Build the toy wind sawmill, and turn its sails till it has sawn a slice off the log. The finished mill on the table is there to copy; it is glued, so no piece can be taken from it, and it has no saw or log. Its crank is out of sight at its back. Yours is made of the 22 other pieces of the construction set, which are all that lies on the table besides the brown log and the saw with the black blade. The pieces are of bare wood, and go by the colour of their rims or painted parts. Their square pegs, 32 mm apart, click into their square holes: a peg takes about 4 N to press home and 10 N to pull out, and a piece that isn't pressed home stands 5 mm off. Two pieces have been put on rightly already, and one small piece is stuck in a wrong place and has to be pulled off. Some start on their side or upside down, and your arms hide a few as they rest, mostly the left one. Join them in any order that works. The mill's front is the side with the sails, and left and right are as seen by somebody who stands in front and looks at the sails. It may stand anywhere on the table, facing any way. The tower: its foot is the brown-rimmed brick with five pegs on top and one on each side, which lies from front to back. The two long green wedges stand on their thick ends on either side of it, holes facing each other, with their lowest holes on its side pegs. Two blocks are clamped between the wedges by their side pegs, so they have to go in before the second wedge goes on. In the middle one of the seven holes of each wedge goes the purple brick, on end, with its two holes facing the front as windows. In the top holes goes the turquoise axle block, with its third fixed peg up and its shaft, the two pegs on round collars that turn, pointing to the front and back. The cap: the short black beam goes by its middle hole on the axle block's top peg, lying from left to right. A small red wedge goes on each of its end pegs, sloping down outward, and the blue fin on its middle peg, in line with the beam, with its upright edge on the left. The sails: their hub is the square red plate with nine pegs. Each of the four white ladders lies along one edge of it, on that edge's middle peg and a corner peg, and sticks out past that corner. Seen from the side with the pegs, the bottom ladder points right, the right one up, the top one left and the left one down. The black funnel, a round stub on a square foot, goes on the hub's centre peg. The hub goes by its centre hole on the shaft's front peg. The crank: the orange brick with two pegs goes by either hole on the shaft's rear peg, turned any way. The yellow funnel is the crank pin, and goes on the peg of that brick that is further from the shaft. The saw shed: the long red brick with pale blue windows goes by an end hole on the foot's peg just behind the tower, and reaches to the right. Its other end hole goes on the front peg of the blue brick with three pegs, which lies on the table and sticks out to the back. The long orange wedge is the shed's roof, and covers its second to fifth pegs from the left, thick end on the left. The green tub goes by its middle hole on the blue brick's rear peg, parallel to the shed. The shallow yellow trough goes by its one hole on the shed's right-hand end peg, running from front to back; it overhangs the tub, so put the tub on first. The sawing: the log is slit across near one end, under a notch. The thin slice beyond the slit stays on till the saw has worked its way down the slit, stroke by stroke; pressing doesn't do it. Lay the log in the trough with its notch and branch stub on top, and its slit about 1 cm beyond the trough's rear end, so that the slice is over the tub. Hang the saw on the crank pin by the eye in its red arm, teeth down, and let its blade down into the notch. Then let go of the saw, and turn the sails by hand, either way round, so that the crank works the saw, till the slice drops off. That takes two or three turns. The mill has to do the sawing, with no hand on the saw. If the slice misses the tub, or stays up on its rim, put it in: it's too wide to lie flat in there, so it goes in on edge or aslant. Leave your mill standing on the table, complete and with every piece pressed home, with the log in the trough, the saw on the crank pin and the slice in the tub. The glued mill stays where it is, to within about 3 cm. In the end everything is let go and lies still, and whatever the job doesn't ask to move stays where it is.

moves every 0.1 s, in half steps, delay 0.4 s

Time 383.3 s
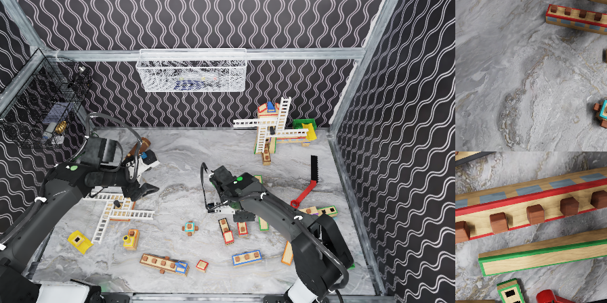C552 R514702343519594529495471596021 L439670356557572539546511412077

R411500460494512529500 L453464490489462501500
R426502466493508525500 L461470490491470502500
R431504463491510525500 L460466487491468502500
R430504459489512524500 L459468485489466501500
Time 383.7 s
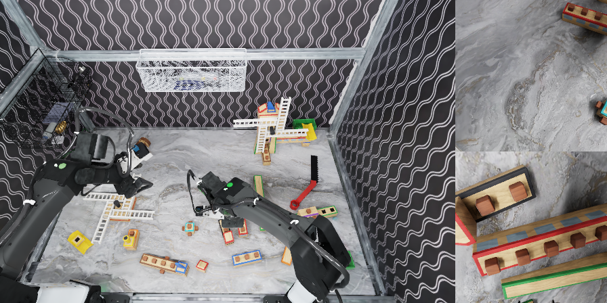C552 R504701337510595529501471596021 L434665356551573544557509419077

R418500449488512528500 L451464481489462501500
R428502458489508524500 L459472483492468500500
R433504455487510524500 L458472480494468500500
R432502451486512523500 L456472478492466500500
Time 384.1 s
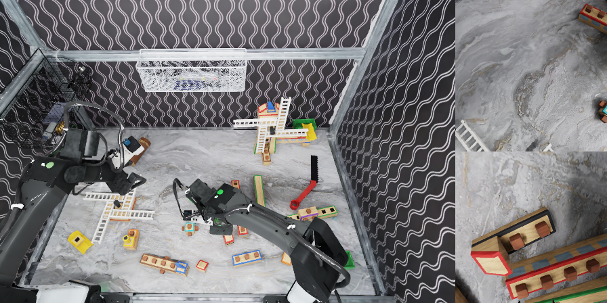C552 R494700331501596527506473596021 L430659356545575549568507427077

R423500440483510524500 L452466477492462500500
R434500451486508521500 L461472481494470500500
R439502449484510521500 L459472477494468498500
R438502444482510520500 L456474472494466498500
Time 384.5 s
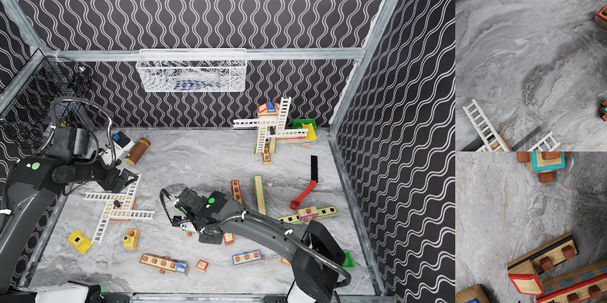C552 R485699323494597524511477597021 L425654354538576553578505437077

R429498431480510521500 L450468470494460498500
R439498449484508521500 L461474475496468499500
R443502450483508518500 L456470470496466499500
R447504451483508516500 L453474467494464498500
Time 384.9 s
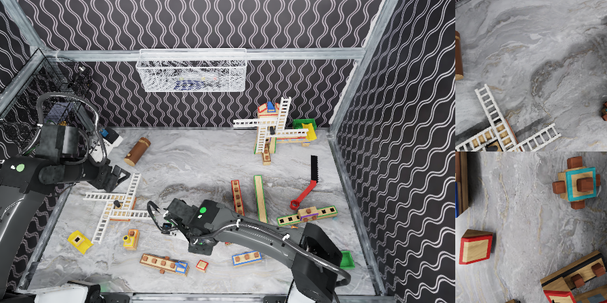C552 R477698315487597519515483597021 L420649352531577556586504448077

R446504446483508516500 L451472466494462498500
R450516462486506515500 L455474465496464499500
R459524483490506514500 L461480467496468499500
R466532497493504511500 L465486470494470498500
